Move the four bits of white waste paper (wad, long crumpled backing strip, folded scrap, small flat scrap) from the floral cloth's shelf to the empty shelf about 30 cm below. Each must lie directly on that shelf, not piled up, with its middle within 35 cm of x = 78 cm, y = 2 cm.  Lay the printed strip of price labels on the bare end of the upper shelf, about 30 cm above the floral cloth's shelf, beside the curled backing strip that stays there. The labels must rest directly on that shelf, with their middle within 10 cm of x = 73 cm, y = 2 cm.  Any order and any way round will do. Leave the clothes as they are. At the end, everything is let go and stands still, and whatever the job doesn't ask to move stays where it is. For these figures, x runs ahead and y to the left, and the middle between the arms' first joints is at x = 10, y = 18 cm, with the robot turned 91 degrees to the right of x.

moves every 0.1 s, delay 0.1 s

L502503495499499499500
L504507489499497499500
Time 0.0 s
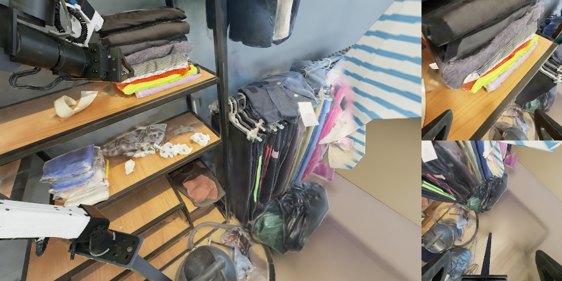C543 R630561313509589544598501478094 L437534356518556581598500479094

L509513484498495498500
L509517481497491498500
L509520481498487498500
L510522484498484498500
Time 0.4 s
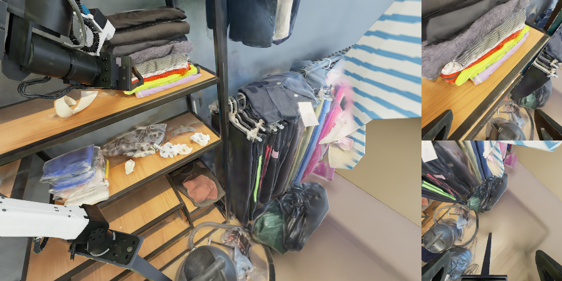C543 R630561313509589544598501478094 L445540350519560578597498477094

L512529488499481499500
L514532492500478500500
L517539497502476501500
L517541499504475502500
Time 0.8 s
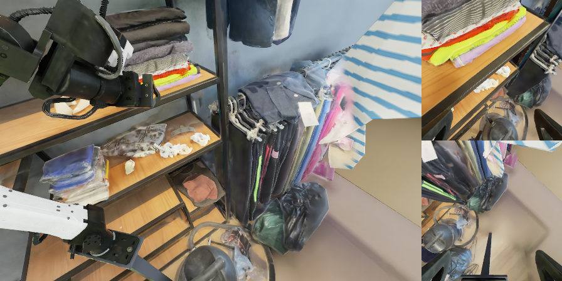C543 R630561313509589544598501478094 L453549345513562577599497486094

L515544504506474502500
L513545506508474502500
L510548511510473503500
L509549514511474503500
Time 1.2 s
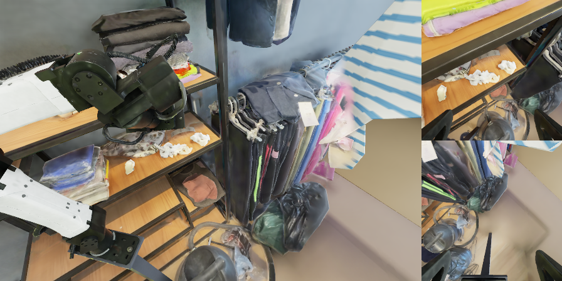C543 R630561313509589544598501478094 L463568345491562578599501510094

L505551518512474503500
L504551521514475502500
L500551525514476502500
L498551529515477502500
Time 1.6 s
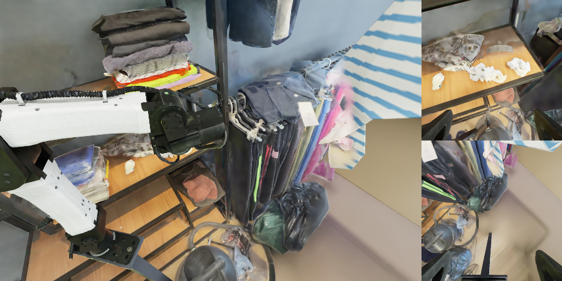C543 R630561313509589544598501478094 L467589350470557576594505533094

L491549534514477502500
L489547535514478502500
L486543536513480502500
L486538537512482501500
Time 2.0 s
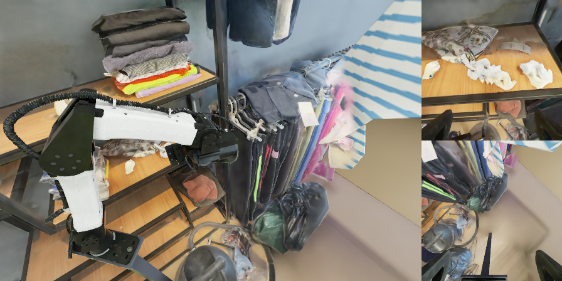C543 R630561313509589544598501478094 L465606358452552571585505553094

L487529537512484500500
L487524536511486501500
L488518531509489502500
L488514527507491503500
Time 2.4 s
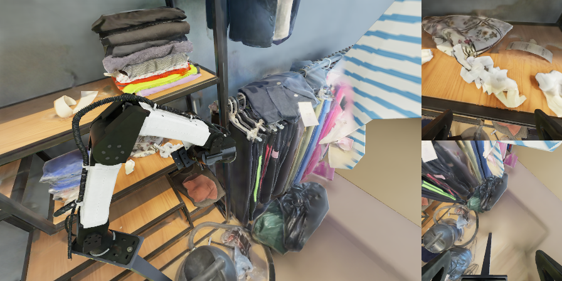C543 R630561313509589544598501478094 L460621369440549563572500569094

L492505518506495504500
L495497511505498505500
L497494505504500506500
L497493504503501506500
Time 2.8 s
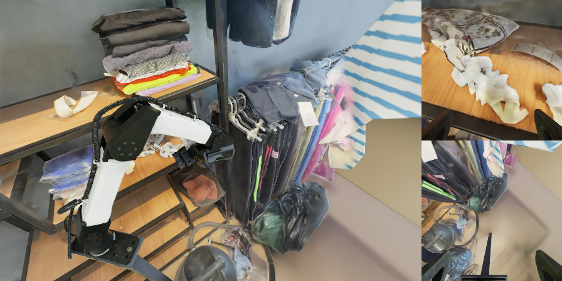C543 R630561313509589544598501478094 L459624373437548561568497573094

L497493504502501507500
L496494503502501507500
L496495502501501506500
L494496500500501506500
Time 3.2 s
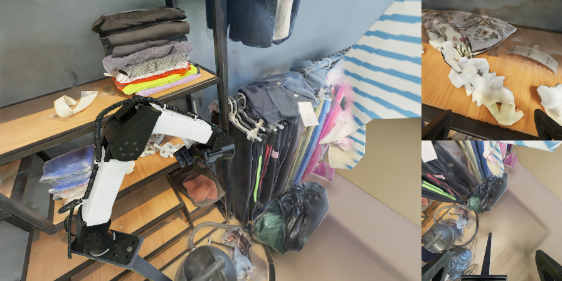C543 R630561313509589544598501478094 L459623374437546563569495573094

L495496499499501505500
L496498499499500503500
L497500498
L498501499
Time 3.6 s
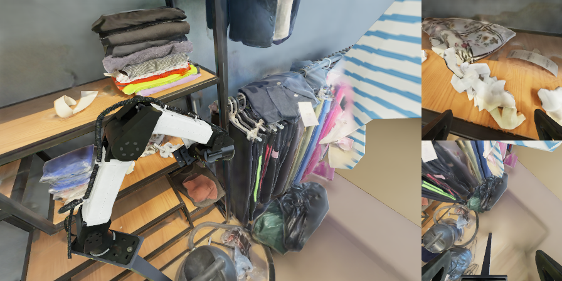C543 R630561313509589544598501478094 L458622374436543563569498572094

hold
hold
hold
L494511506499498500500
L488521512499496500500
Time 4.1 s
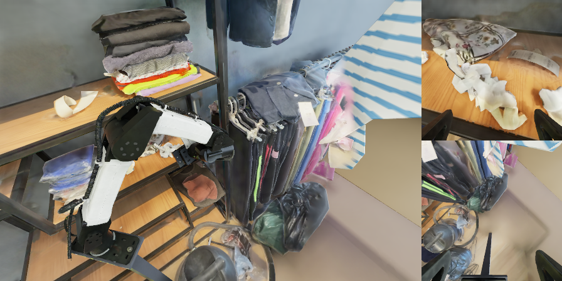C543 R630561313509589544598501478094 L458622374435543563569499572094

L485526516499496500500
L488526517500496499500
L494520513
L498515509
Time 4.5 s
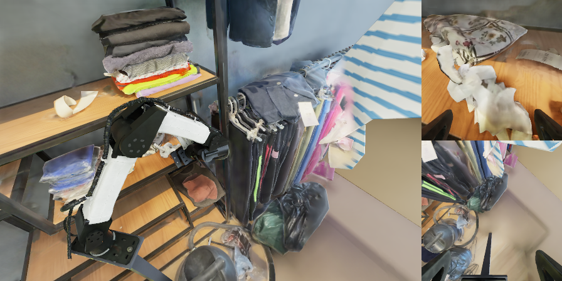C543 R630561313509589544598501478094 L452629378430543557564502577094

L501509507502502498500
L502506504501502498500
L502504503
L502503503
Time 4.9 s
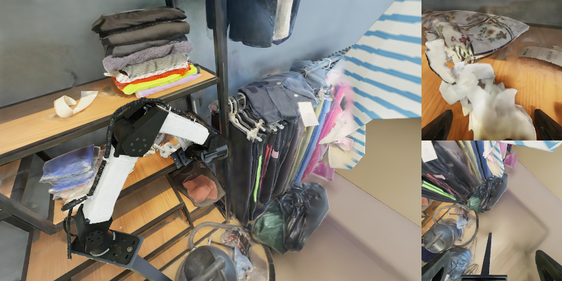C543 R630561313509589544598501478094 L452631379431543558564501577094

L502503502
L502503502
L501502502501501499492
L501500501501501499492
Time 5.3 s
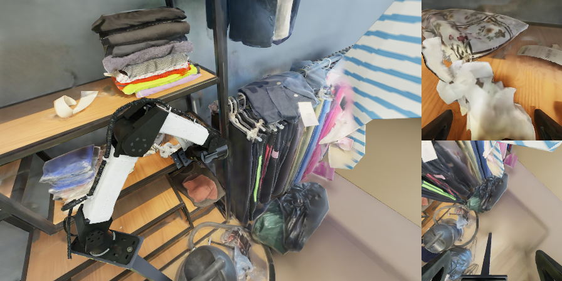C543 R630561313509589544598501478094 L452631379431544558565500576093

L501499501501501500484
L501498501501500500484
L501497501501500500484
L501497501501500500484
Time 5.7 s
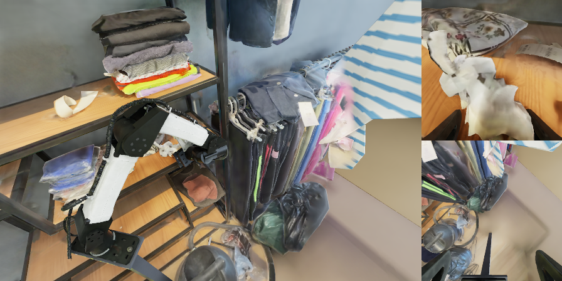C543 R630561313509589544598501478094 L452632379432544559565500576071

L501497501501500499484
L501497500501500499484
L501498500501500499484
L501498500500500499492
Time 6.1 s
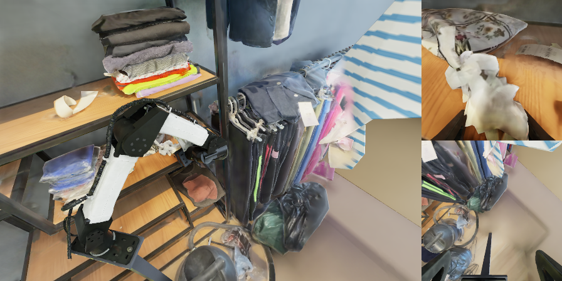C543 R630561313509589544598501478094 L452632379432543559565500576061

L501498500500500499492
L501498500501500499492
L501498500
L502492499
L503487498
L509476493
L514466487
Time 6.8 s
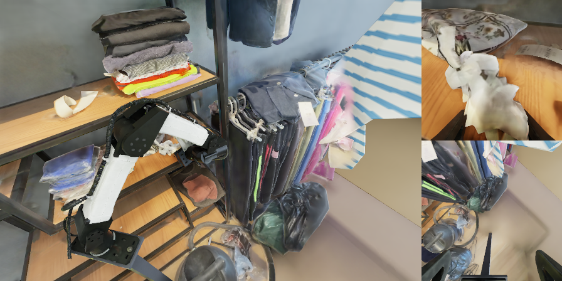C543 R630561313509589544598501478094 L452631379432543559565500576061

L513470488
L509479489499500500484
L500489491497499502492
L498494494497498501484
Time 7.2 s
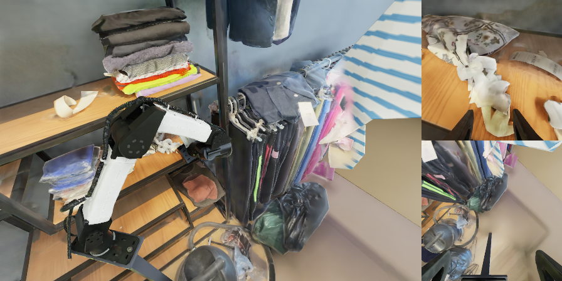C543 R630561313509589544598501478094 L456625378433543560566497575043

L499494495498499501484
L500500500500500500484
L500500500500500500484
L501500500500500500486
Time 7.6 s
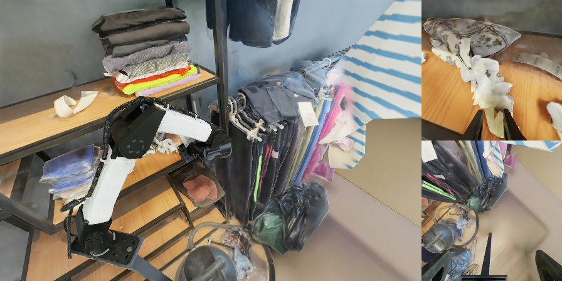C543 R630561313509589544598501478094 L455624377432542560565499576020

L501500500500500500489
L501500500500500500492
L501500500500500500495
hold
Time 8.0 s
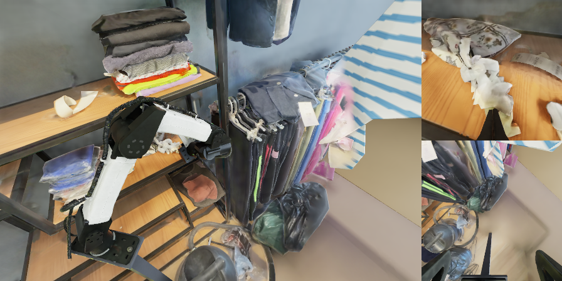C543 R630561313509589544598501478094 L455624377432542560565499576000

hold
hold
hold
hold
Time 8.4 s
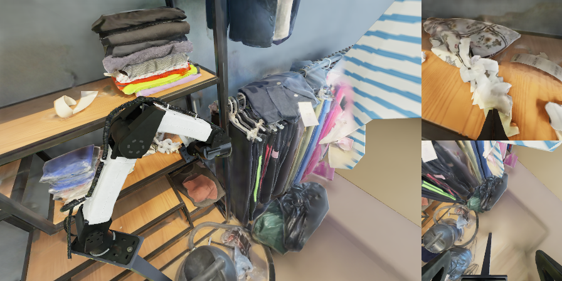C543 R630561313509589544598501478094 L455624378432542560565498576000

hold
L500501500500500500540
L500501500500500500540
L500501500500500500540
L500501500500500500540
L500501500500500500540
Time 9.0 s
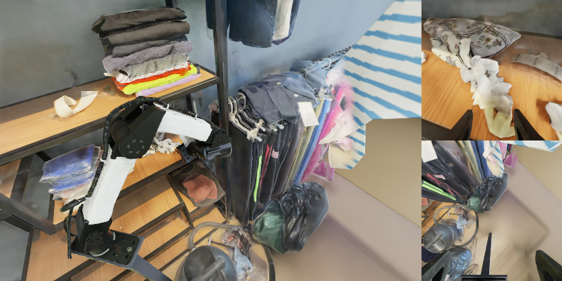C543 R630561313509589544598501478094 L455624378432542560565498576067

L500501500500500500528
L500501500500500500512
hold
hold
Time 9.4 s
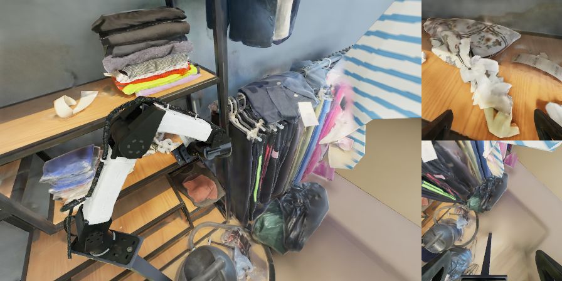C543 R630561313509589544598501478094 L455624378432542560565498576094

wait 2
L492509506501503501500
L484517512501505503500
L480521515502506503500
L482515521504506502500
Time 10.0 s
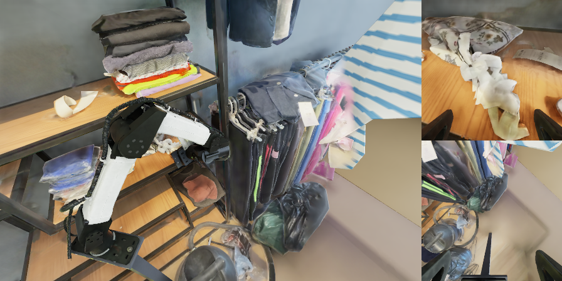C543 R630561313509589544598501478094 L452629377432542560567503574094

L490504522507505499500
L496500520506504497500
L499499514504503497500
L500499510503502498500
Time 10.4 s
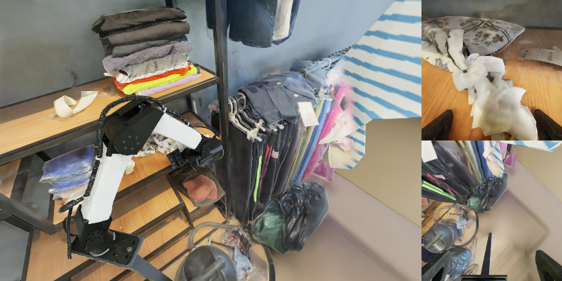C543 R630561313509589544598501478094 L448632381434539564570502571094

L499498506
L498498505
L497498504
L497498503
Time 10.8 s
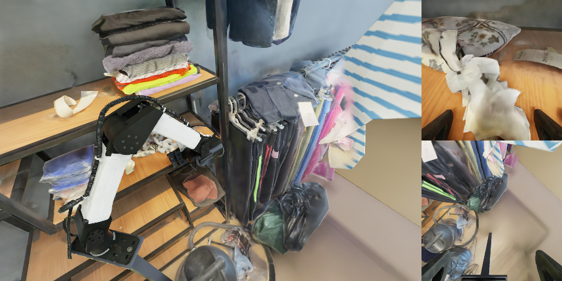C543 R630561313509589544598501478094 L449632382435538566571501570094

L497498503501499499492
L498498502501499499492
L500498501501500499484
L501498501501500499484
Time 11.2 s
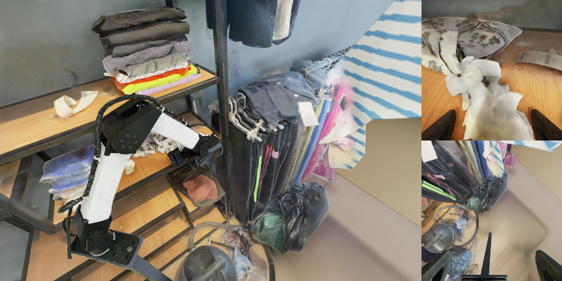C543 R630561313509589544598501478094 L448632383435538565571500570084

L501498500501500499484
L501498500500500499484
L501499500500500499484
L501499500500500500484
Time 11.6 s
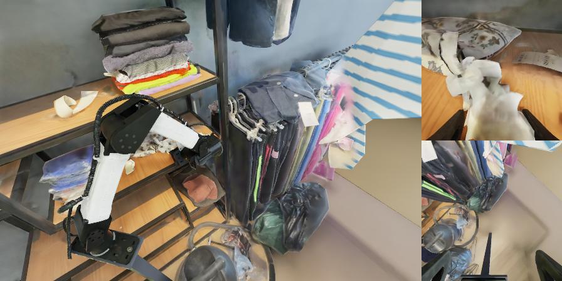C543 R630561313509589544598501478094 L448632383435538566571499570066

L500500500500500500492
L500501500500500500492
L500501500500500500492
hold
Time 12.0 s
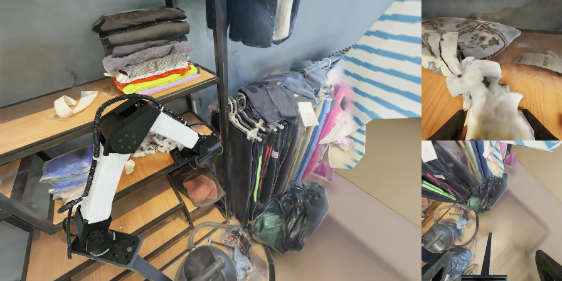C543 R630561313509589544598501478094 L448632383435538566571499570066

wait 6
L501496499
L501491498
L505480494
L509469489
L517465480499502500490
L526466471499505500490
L532475459497509501490
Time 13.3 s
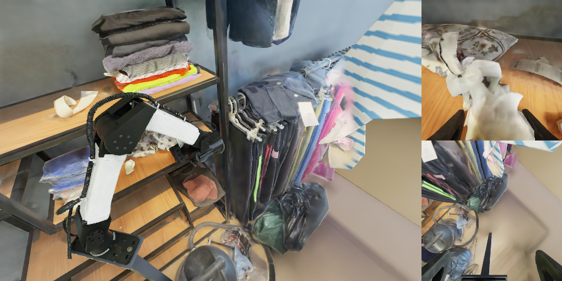C543 R630561313509589544598501478094 L453623380437538568573497569066

L533484452496510502490
L534494447495512502490
L533501444495513502490
L530511443495514501490
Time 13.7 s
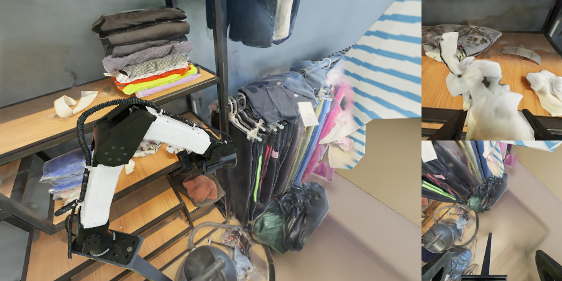C543 R630561313509589544598501478094 L465621367447539575581498558066

L526520442495514502490
L520531445495513502490
L519539449495513502490
L511553456495510502490
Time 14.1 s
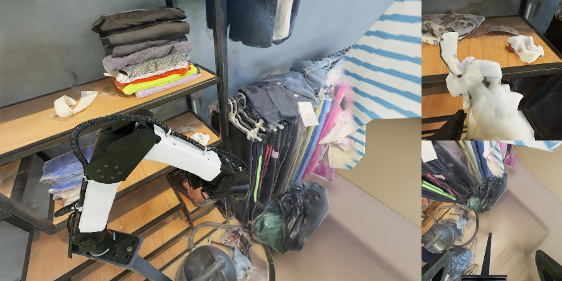C543 R630561313509589544598501478094 L476625350462542583591499542066

L507564462495509502490
L498572472496506502490
L492574479497504501490
L484575491498501500490
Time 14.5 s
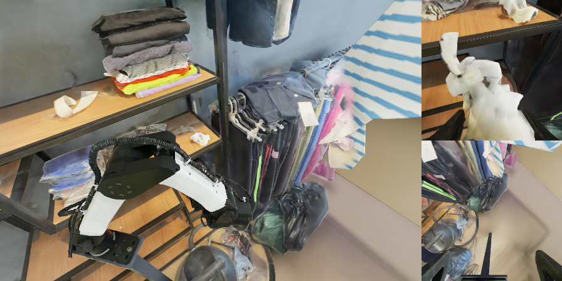C543 R630561313509589544598501478094 L478644338471544585595503531066

L478575499498499499490
L470571509499496499490
L465568517499494499490
L457562526500491499490
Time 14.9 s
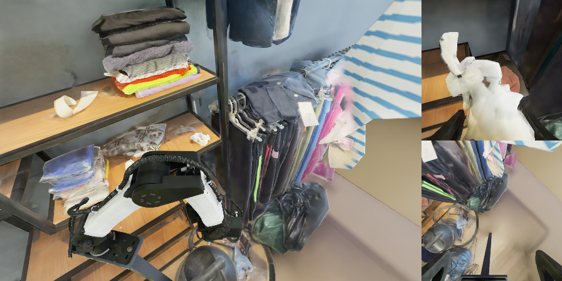C543 R630561313509589544598501478094 L470664340469544584594502533066

L454558531500491500490
L452552533501490501490
L452548536503490501490
L451543537504489502490
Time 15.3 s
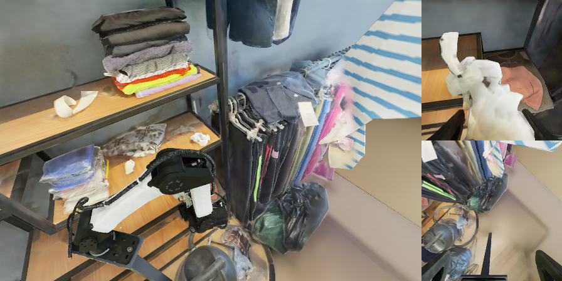C543 R630561313509589544598501478094 L454680350458546578588501547066

L450540537505489502490
L450536535505489503490
L450535534505489503490
L456531532505490503490
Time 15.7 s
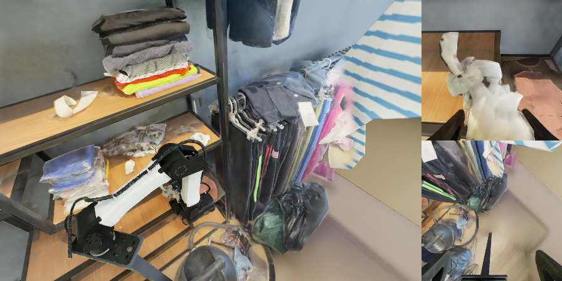C543 R630561313509589544598501478094 L436692362445544571579501561066

L460529530505490503490
L467524524505492503490
L472522518504494504490
L481517508502497504490
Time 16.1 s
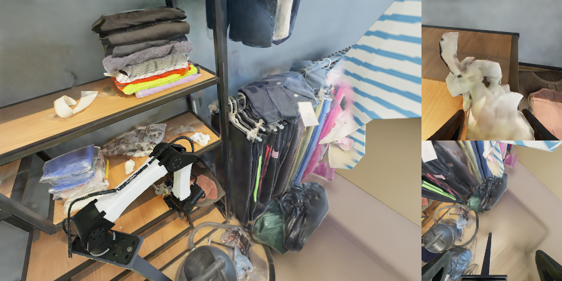C543 R630561313509589544598501478094 L426699370437542566572498570066

L487515502501500504490
L492510498500501504490
L494508496500501504490
L493507495500500503490
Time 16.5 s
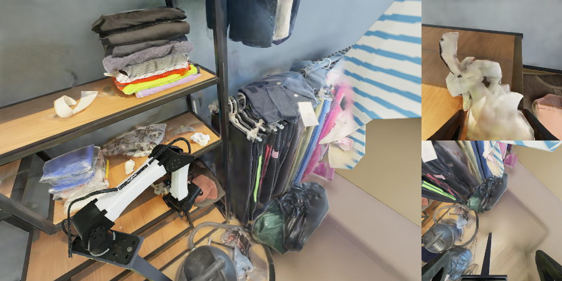C543 R630561313509589544598501478094 L424702373436540566571498570066

L492507494500499503490
L492507494500499503490
L492507493500499503490
L492506494500499503490
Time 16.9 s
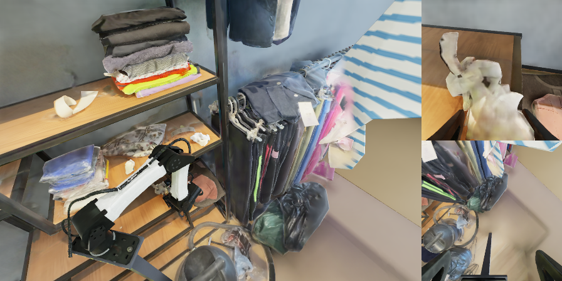C543 R630561313509589544598501478094 L424703373436540566571498570066

L494503496
L498501499
hold
hold
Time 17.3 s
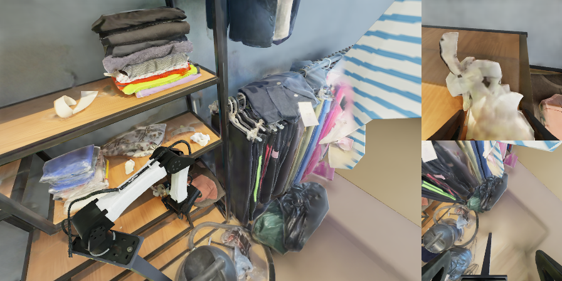C543 R630561313509589544598501478094 L422704372435538565571500571066

hold
hold
hold
L500500499499500500522
L500500499499500500522
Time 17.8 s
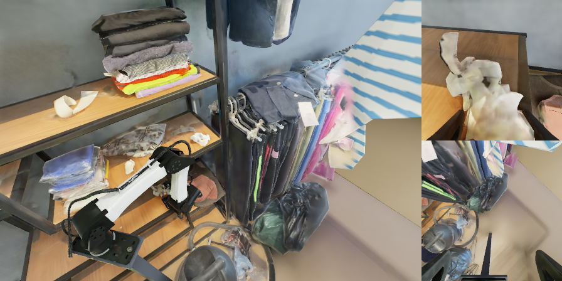C543 R630561313509589544598501478094 L422703372435538565571499571072

L500500499499500500515
hold
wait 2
L503496497
L506491495
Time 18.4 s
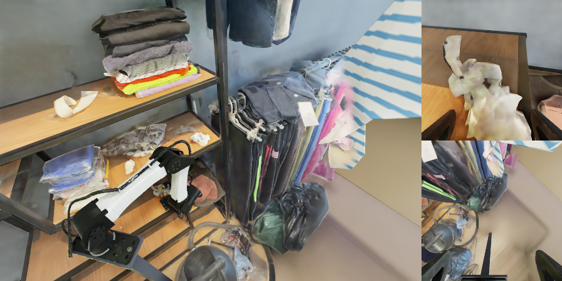C543 R630561313509589544598501478094 L422703372435538565571499571087

L515482493501503500500
L526473492502506501500
L540462492504510502500
L548456493506512502500
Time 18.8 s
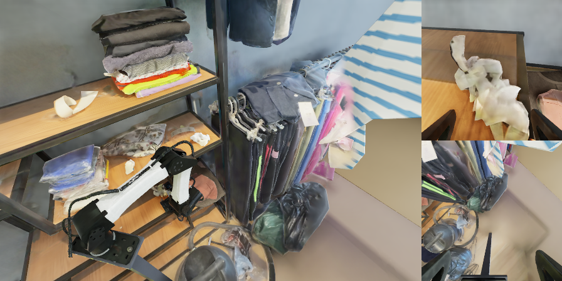C543 R630561313509589544598501478094 L427700368438538569575500567087

L552452490507514503500
L552450487507515505500
L552447486507515506500
L552444486507515506500
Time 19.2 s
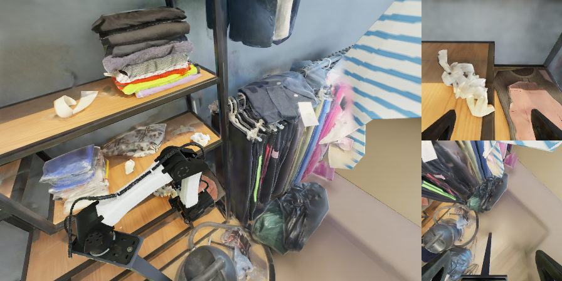C543 R630561313509589544598501478094 L443689365450533580584498554087

L550440487506514506500
L548438488505514506500
L545435491504512506506
L543434493503511507506
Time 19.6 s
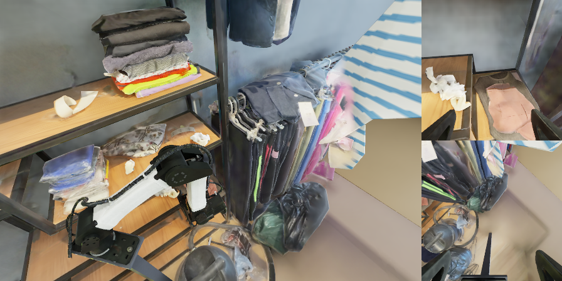C543 R630561313509589544598501478094 L462670360465526590593497537089

L540432497501510507505
L538430500499509507500
L533430504498508507500
L530431507497508507500
